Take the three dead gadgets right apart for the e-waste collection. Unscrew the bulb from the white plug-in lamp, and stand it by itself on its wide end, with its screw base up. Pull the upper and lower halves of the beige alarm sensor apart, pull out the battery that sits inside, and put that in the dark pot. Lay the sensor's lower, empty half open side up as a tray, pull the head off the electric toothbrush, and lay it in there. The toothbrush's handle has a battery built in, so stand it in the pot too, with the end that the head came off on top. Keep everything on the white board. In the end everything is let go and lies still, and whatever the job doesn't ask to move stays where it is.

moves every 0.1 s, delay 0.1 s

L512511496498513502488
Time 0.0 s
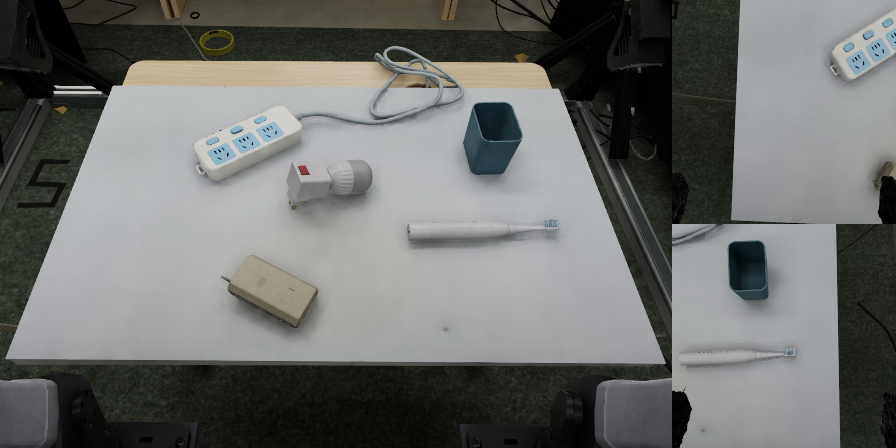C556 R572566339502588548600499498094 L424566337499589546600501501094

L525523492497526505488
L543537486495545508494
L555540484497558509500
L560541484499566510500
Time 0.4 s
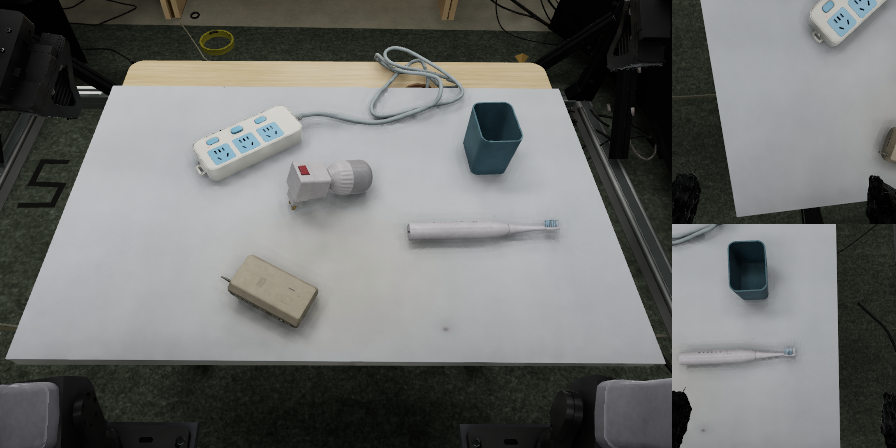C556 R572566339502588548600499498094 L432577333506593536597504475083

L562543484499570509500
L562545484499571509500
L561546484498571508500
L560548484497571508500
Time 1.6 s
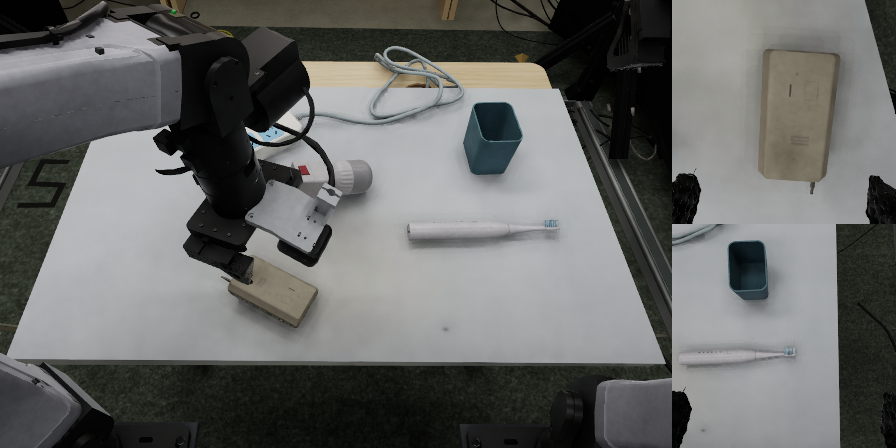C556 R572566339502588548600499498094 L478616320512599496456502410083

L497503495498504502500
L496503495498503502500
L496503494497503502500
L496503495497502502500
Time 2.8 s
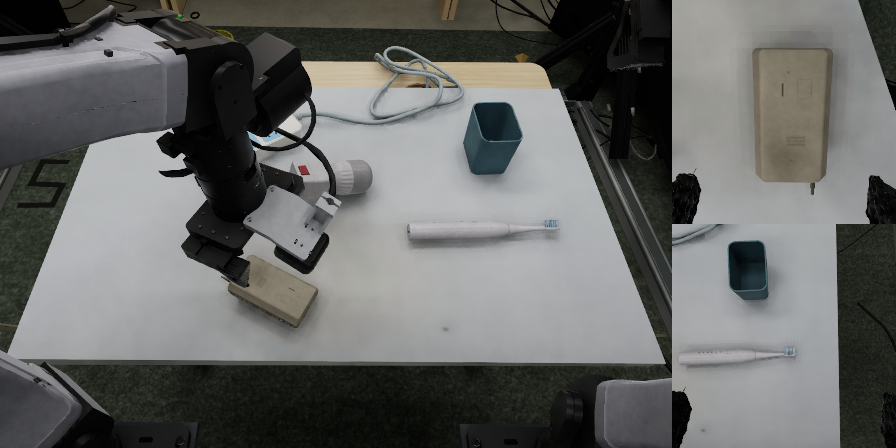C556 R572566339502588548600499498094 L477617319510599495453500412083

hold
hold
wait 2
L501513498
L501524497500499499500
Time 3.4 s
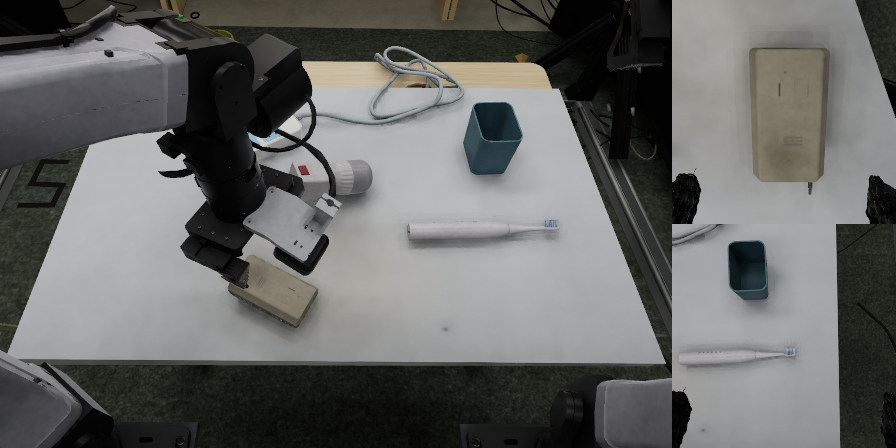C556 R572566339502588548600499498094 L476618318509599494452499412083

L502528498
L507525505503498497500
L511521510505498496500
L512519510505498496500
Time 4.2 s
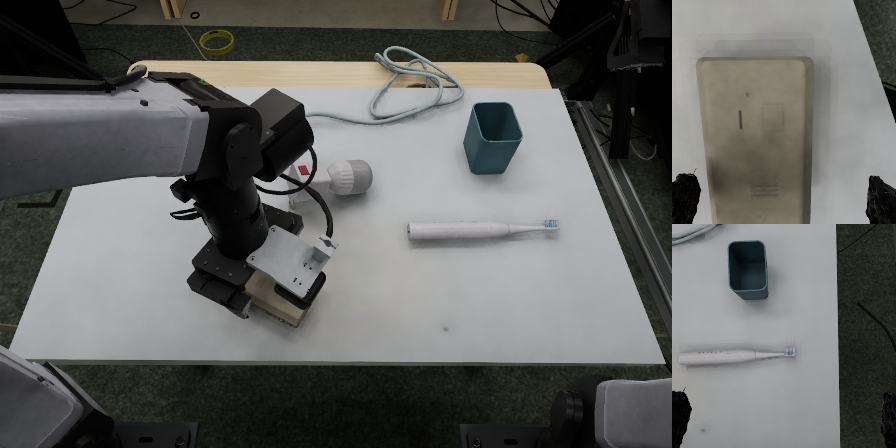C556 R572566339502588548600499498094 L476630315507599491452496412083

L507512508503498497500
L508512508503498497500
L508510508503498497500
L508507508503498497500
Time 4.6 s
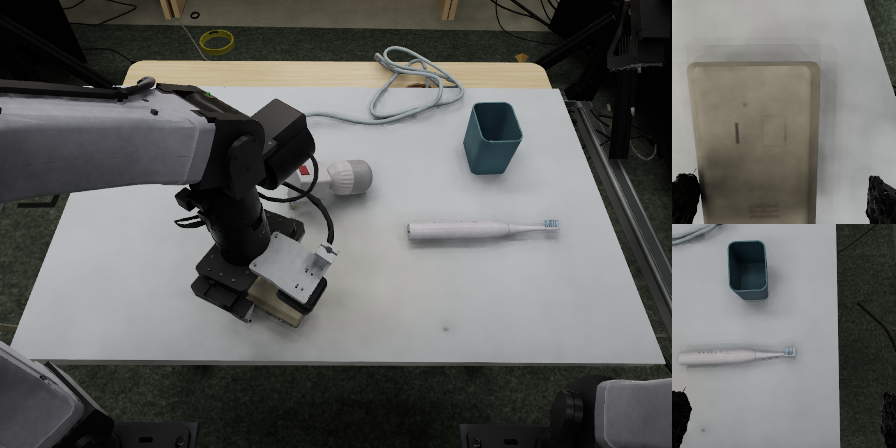C556 R572566339502588548600499498094 L476633314508599491452496412083

L507505508503498497500
L507503508503498498500
L506503507503498498500
L506503507503498498500
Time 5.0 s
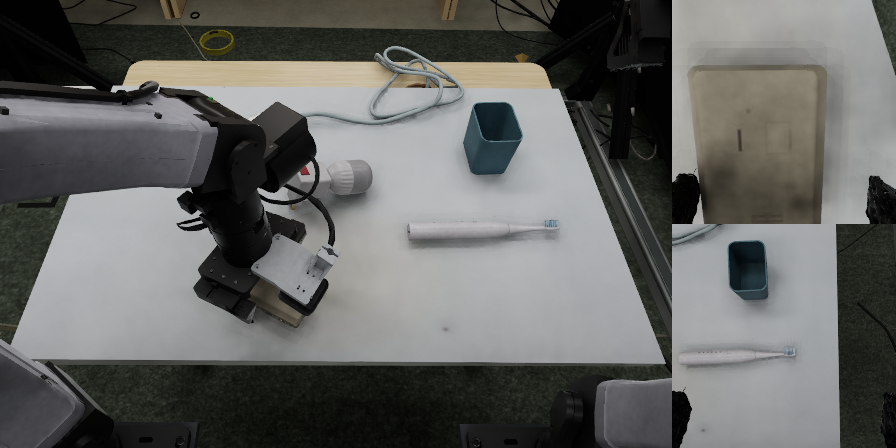C556 R572566339502588548600499498094 L476634315508599492452497412083

L506503507503498498500
L504503506502498498500
L503502504
L502501502
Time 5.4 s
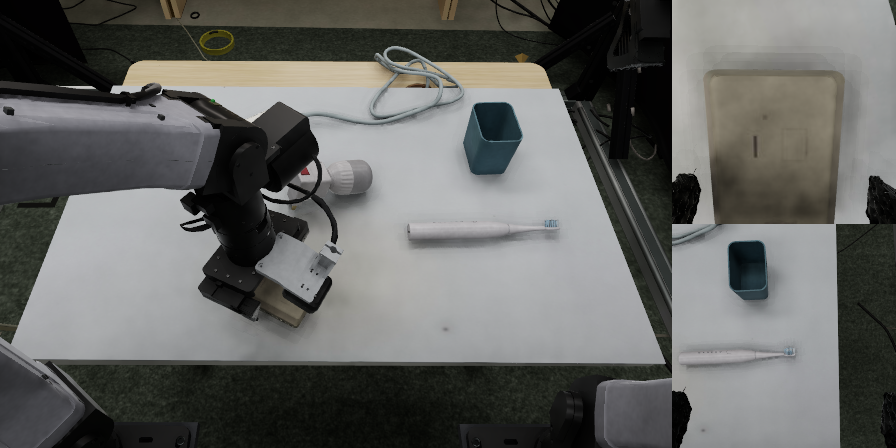C556 R572566339502588548600499498094 L478634316509599494453499412083

hold
L500500500500500500460
L499500500499500500460
L499500499499500500460
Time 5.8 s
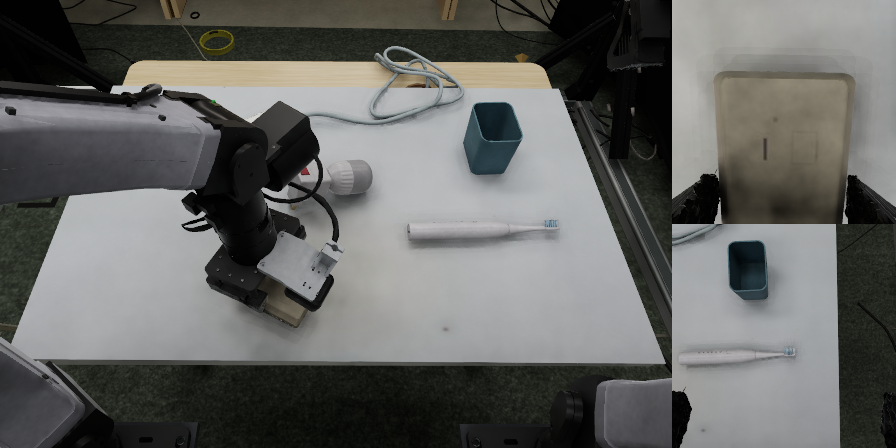C556 R572566339502588548600499498094 L478634317510599495454500411060

L499500499499500500460
L499500499499500500460
L500500499499500500460
hold
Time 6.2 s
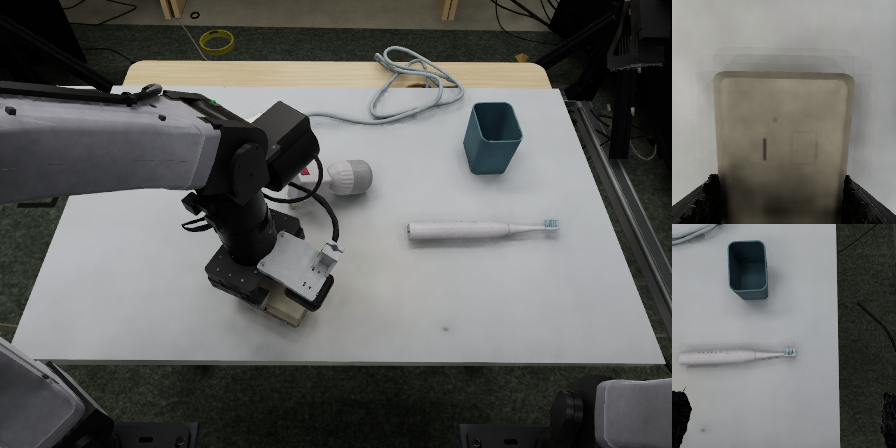C556 R572566339502588548600499498094 L478634317510599495454500411057

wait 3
R489511495504491504484 L504488500499499497490
R478521491509483507484 L508476501498497494490
R461535485515470512491 L525465506494490482490
R451534485523461516500 L541456513491482471490
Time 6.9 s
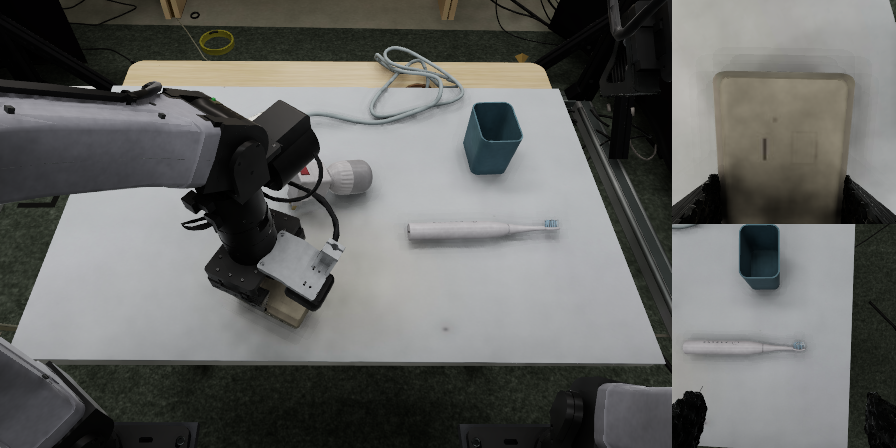C556 R567575335492588548600505509079 L480632316513599492455499411057

R443534487529454519500 L548456515490479466490
R438533490532451521500 L549457513490479465490
R435532491534448522500 L544462512493483469490
R435530489536448523500 L539464515497486473490
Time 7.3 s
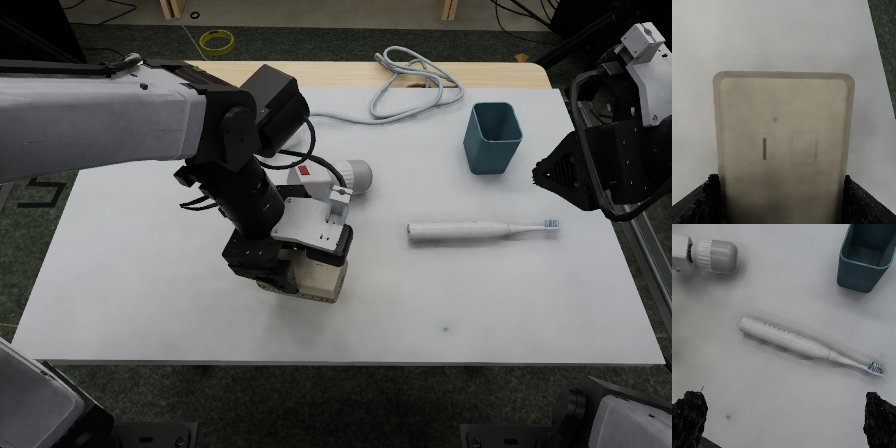C556 R554591327459575551588518544078 L489626318537592486472497404057

R436528486537448523500 L529469514500491479490
R438527483537449524500 L521473512503494485490
R442524484535453523500 L515476511504496488490
R446522484533457523500 L512478510505498490490
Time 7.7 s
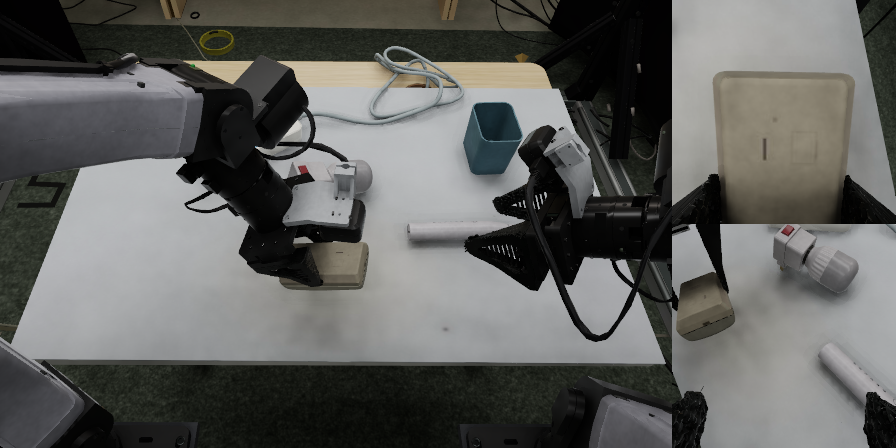C556 R534609321419549533546517587078 L495623319549586485481493402056

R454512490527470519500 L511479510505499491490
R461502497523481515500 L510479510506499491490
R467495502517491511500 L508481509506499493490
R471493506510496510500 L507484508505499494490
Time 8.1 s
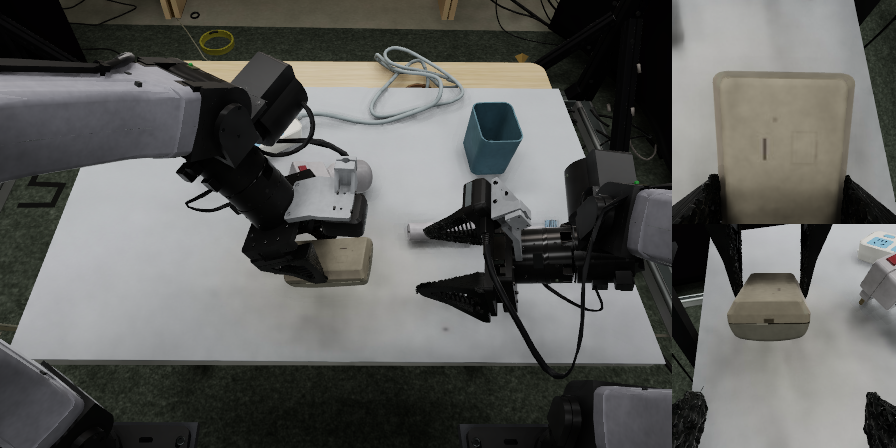C556 R521618317408535516519503598078 L496620320554583487482496402056

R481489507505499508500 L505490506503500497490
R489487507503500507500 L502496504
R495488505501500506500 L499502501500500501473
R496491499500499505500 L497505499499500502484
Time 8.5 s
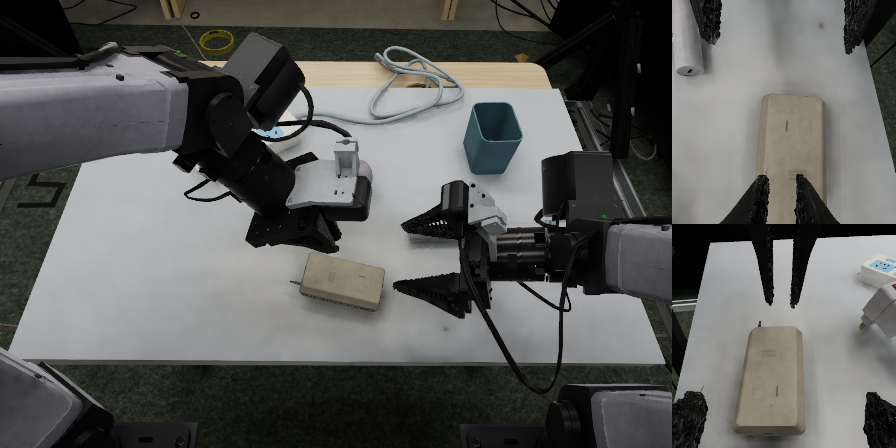C556 R517617320407531519519498598078 L498616322557581490482500402010

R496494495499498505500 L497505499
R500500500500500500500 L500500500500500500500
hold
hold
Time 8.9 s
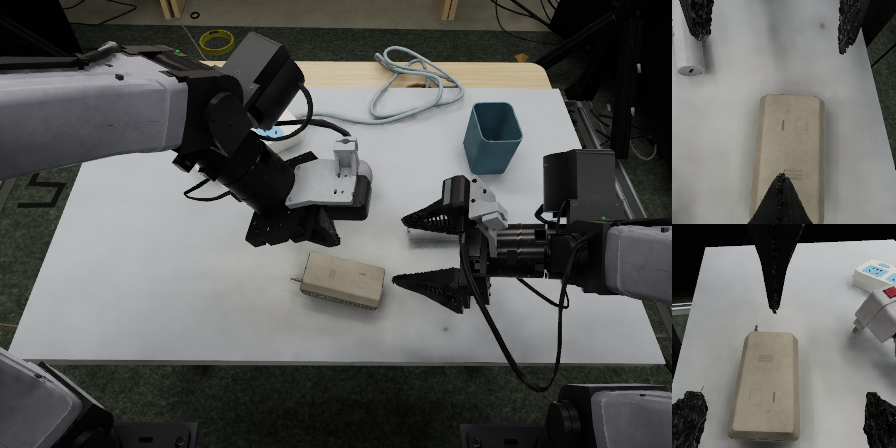C556 R517616321407530520520498598078 L498616322558581490482500402000

hold
R508497499 L500503499501501506540
R516494497 L501505499502501512540
R523491496 L501508498503501518540
R525489493 L499514495502501522540
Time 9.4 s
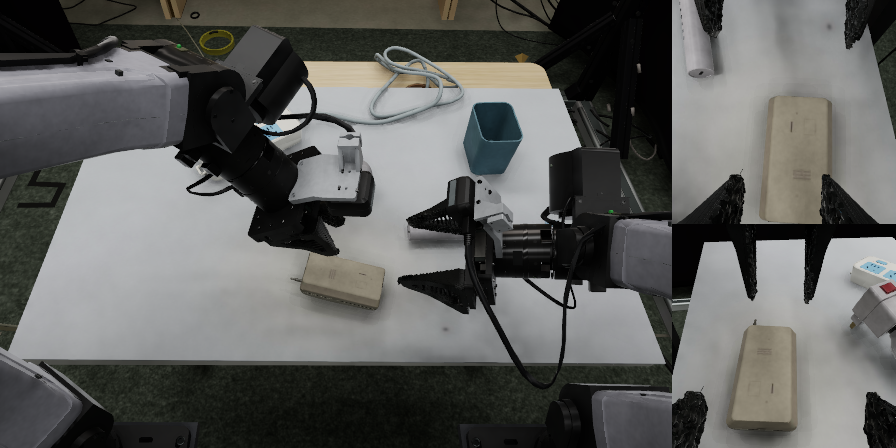C556 R520616321408532521521495598078 L499615323556583493482504402043

R522490487497497503500 L494521493499500526535
R519491482496497504500 L489524493499499528515
R510490483496497504500 L488523494500499529500
R502490485497497505500 L487521493501499529500
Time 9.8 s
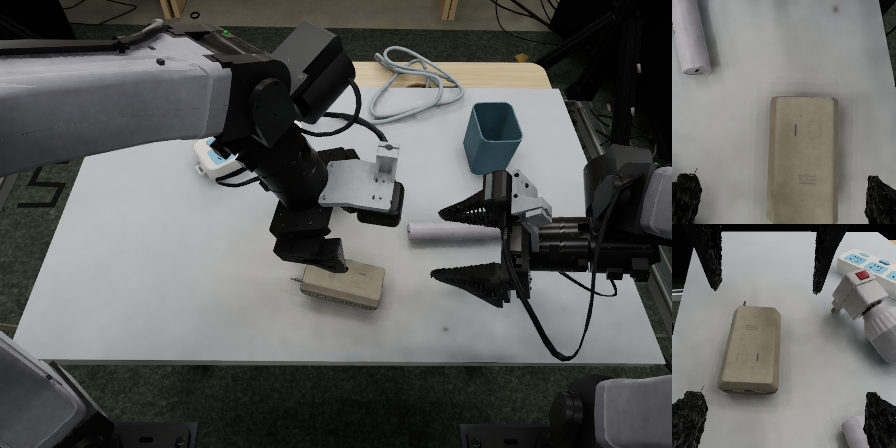C556 R528615322409534522521493597078 L502616323541591495479505402082

R498491489497497505500 L486521493501499528500
R498492494496499504500 L485521494501499528500
R499493497496500504500 L485526494500499522500
R500493498496501504500 L487531494499499517500
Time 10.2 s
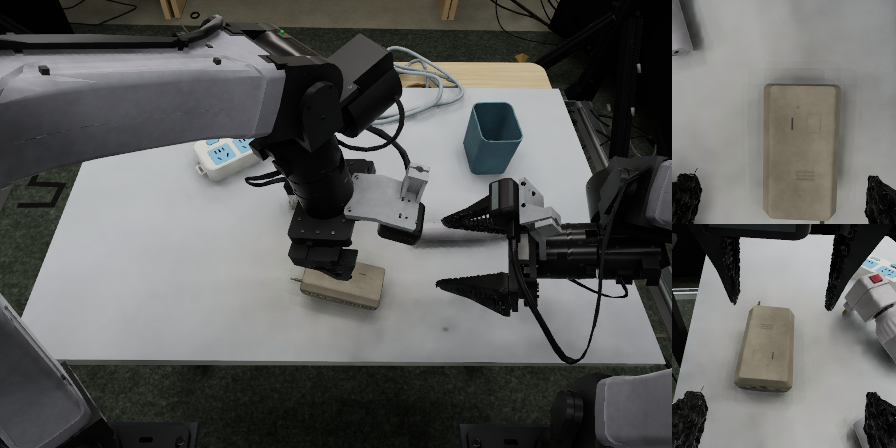C556 R529614319408533519518493598078 L503620322522598498478503403082

R500493499496501504500 L486527494498499513500
R500495499496501503500 L488529493498500511500
R500498499497501502500 L490530493498500509500
L491531492499501509500
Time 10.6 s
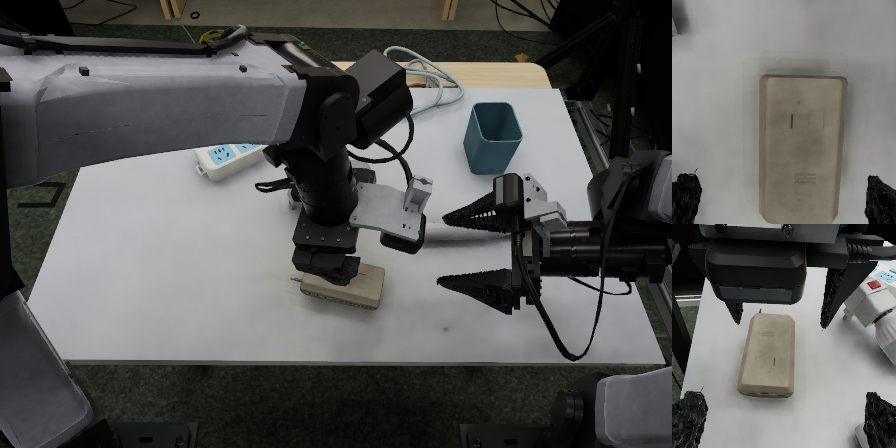C556 R528612318407531519518495598078 L502623322518598498479502402082

L493528494499501508500
L494526495500501507500
L494525495500501507500
L492526494499501507500
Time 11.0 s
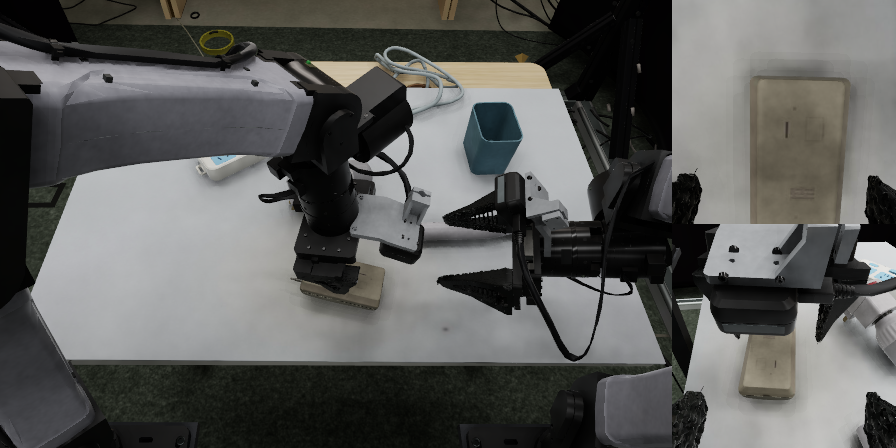C556 R529612318407531519519496598078 L502627322517599498479501402082

L493526494499501508500
L492526494499501508500
L492523494499501507500
L491520493499500507500
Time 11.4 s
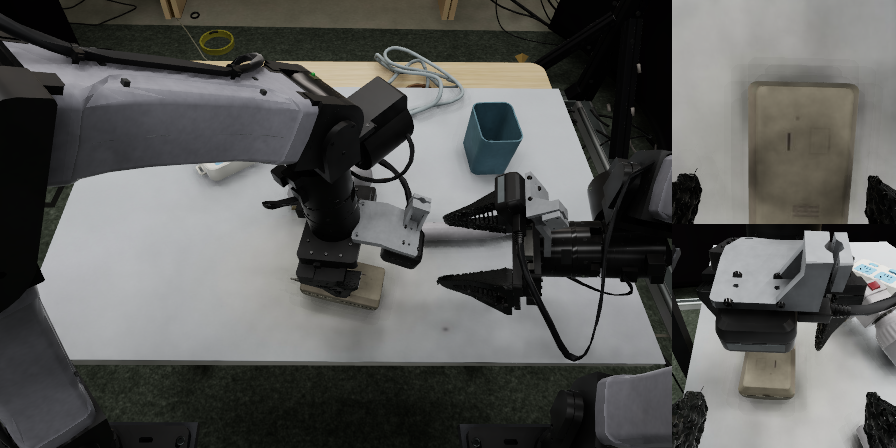C556 R529612318407531519519496598078 L502630322517599498479501402082

L491517494499500507500
L491516494499501507500
L491516493499501508500
L491516493499501508500
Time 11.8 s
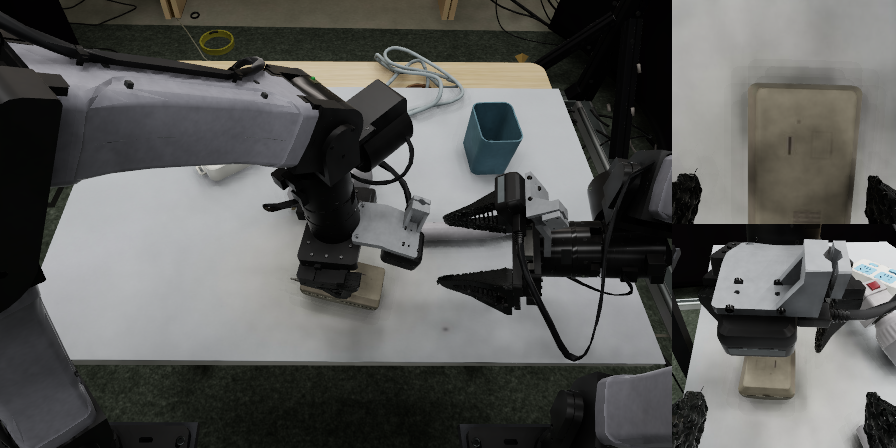C556 R529612318407531519519496598078 L502631322517599498479501402082

L491515494499501507500
L493509496499500505500
L496504499
hold
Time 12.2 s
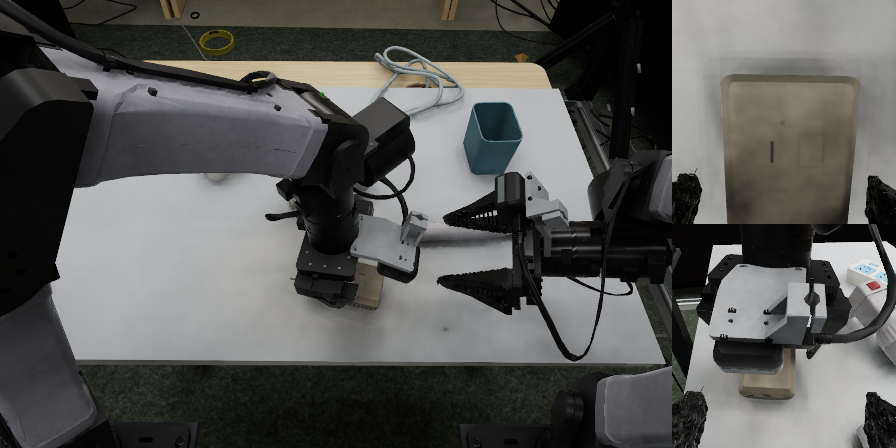C556 R529612318407531519519496598078 L501634321511599497478500402082

L499500499500500500460
L500500499500500500460
L500500499499500500460
L500499499499500500460
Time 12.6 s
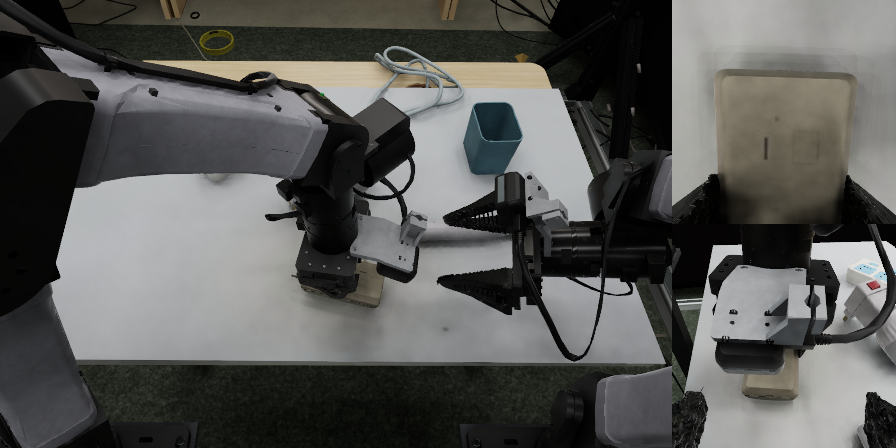C556 R529612318407531519519497598078 L500634321511599498478500402057

L500499499499500500460
L500500499499500500460
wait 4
R493501500499499501500 L500489499499500498490
R487502500 L499478499499500496490
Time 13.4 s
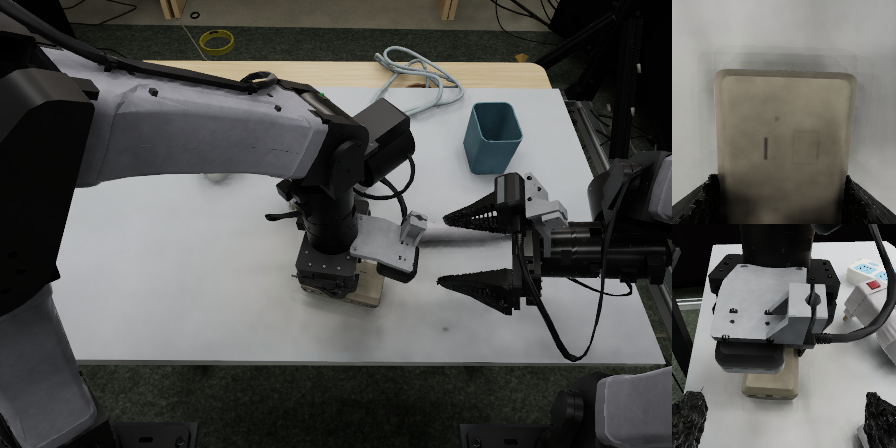C556 R529613318407531519519497598078 L500634321511599498478500402057

R481502501 L497468500497499484490
R478499503502499502500 L496457501495499472490
R479496508504500502500 L495451504495498463490
R480495511503500503500 L500451505497499460490
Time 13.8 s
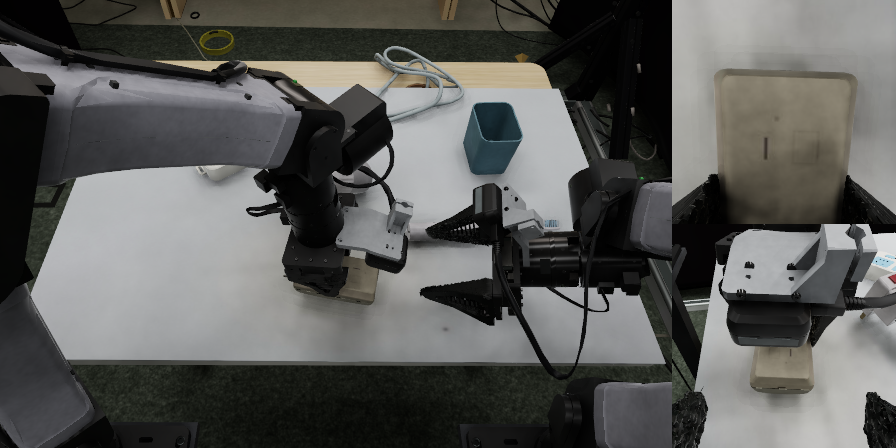C556 R523616316407531517518501598078 L497630320521598492483496402057

R480494512504500503500 L508459502499502464490
R480493512504500503500 L513465501501504469490
R486492511506501502500 L514472501503505477490
R493490512507501501500 L513476503505505483490
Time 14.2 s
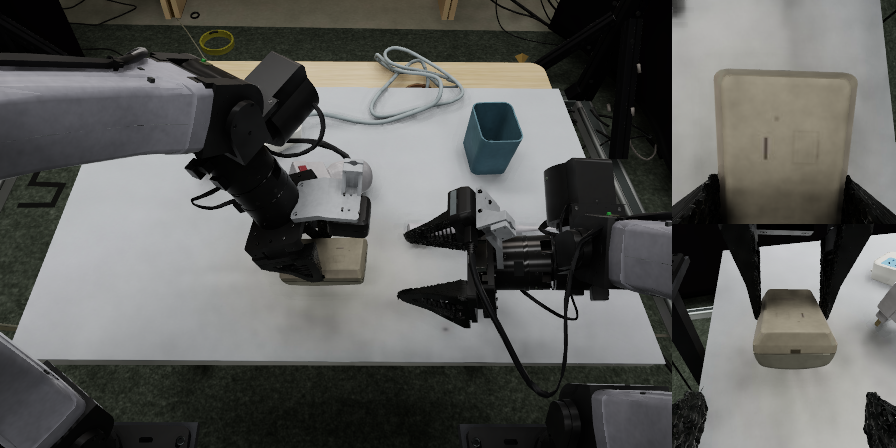C556 R517617316406529515517505598078 L494623321545589487486493401057

R497490512508501500500 L511478503506504487490
R498491509507500499500 L509480504506503489490
R498492507507500499500 L507481504506503490490
R498493506507500499500 L507482504506503490490
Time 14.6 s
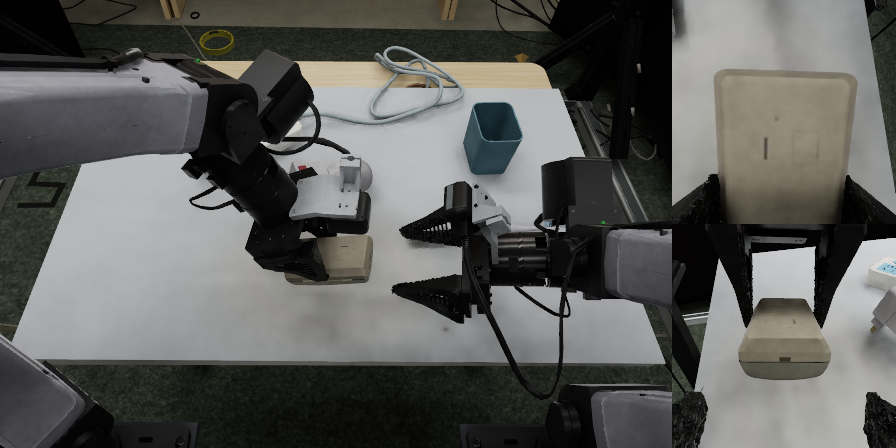C556 R517616318405528516518505598078 L496622320549586486484493401057

R498494506507500499500 L506484504505502492490
R499496504505500499500 L504490503503501495490
R500499502 L502496502
R500499501
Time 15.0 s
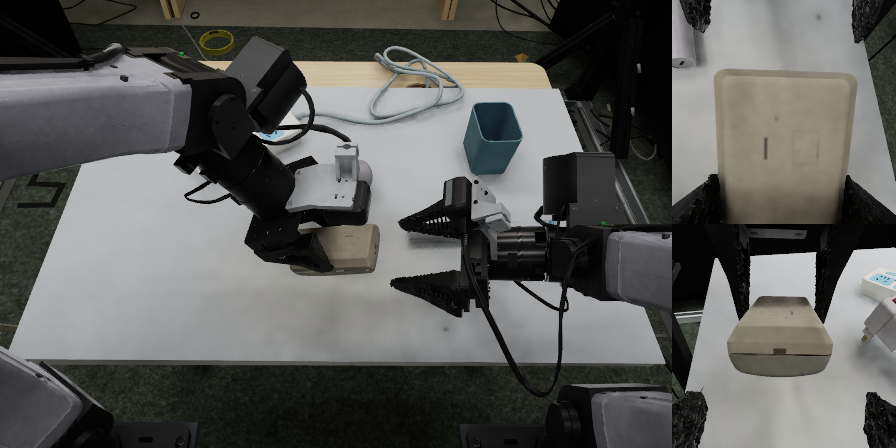C556 R516615319405527518518500598078 L497618321556582489482499402057

hold
hold
hold
hold
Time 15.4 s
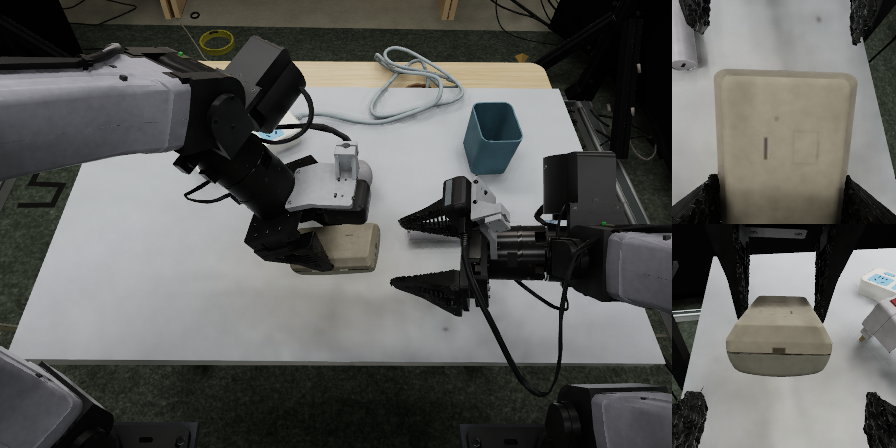C556 R516615319406528518519499598078 L497617321556582489482499402057

R492503500500500501500
R484505500501500503500
R480508501
R481507506501502502500
R483504512501504501500
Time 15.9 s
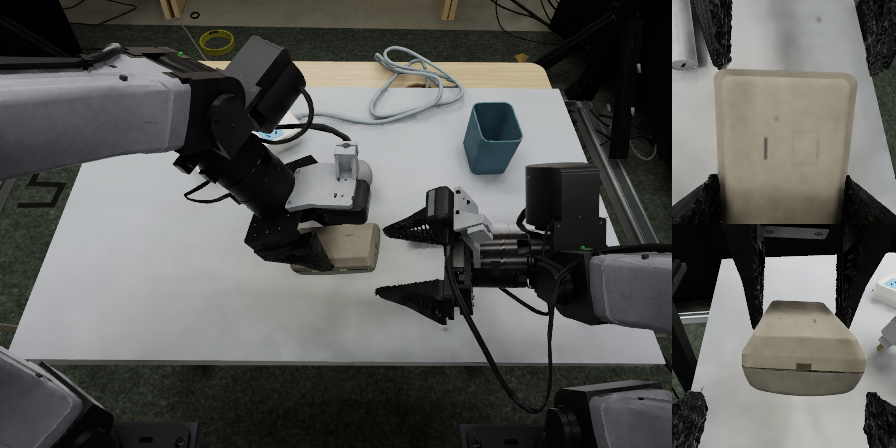C556 R511617317405526515516499599078 L497617321556582489482499402057

R484503512502504501500
R490503510501504501500
R496502508501504500500
R501502506501504500500
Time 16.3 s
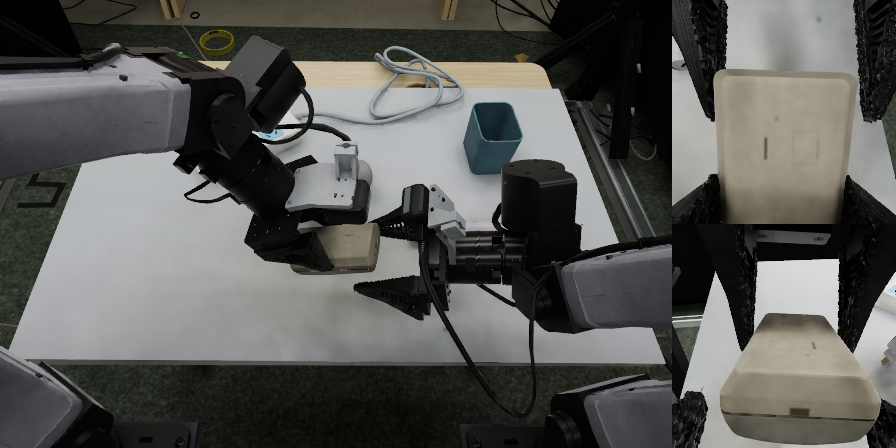C556 R506617319404525516516499599078 L497617321556582489482499402057

R501503503
R501504501
R501505500
R501505499
